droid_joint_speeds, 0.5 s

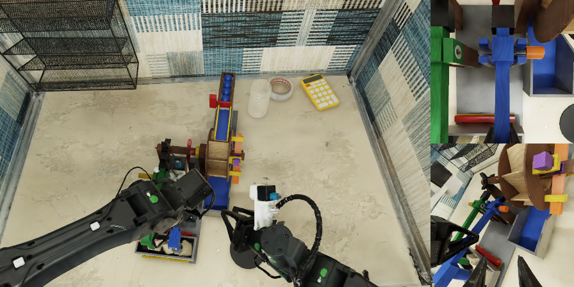R joints 54 46 19 4 13 45, 211 -87 149, 71 57 -41, 28 -77 -58, 35. L joints -56 96 74 -54 -14 -44, 235 35 115, 31 -6 -95, -17 -99 1, 14. Camera 19 -46 827, 49 -2 -87, -5 -100 -1

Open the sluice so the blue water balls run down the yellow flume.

[0.00, 0.00, 0.00, 0.00, 0.00, 0.00, 0.62, -0.01, -0.01, -0.03, 0.02, -0.02, 0.01, 1.00]
